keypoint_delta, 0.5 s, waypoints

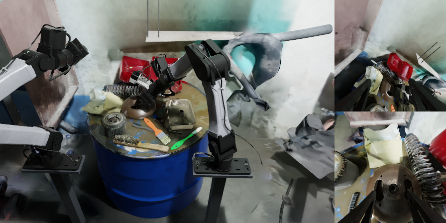R -125 721 951, -70 68 22, 27 -3 96, 66. L -346 481 908, 9 39 92, 77 -61 18, 81. Camera 790, 0 64 77, 100 0 0

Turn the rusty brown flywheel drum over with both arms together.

R496496503492493500495491509 L501497500492490503503490507
